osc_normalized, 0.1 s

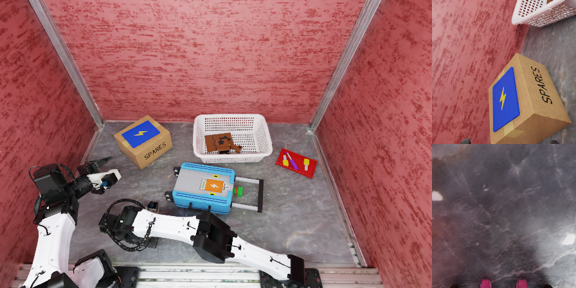R 132 192 15, 17 -2 -99, -16 -99 -1, 52. L 299 303 239, 84 -48 -26, -44 -31 -84, 49. Camera -135 -45 882, 64 -1 -77, 1 -100 1

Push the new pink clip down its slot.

[0.000, -0.002, -0.001, 0.000, 0.000, 0.000, -0.16, -0.002, -0.002, 0.000, 0.000, 0.000, 0.000, -0.07]
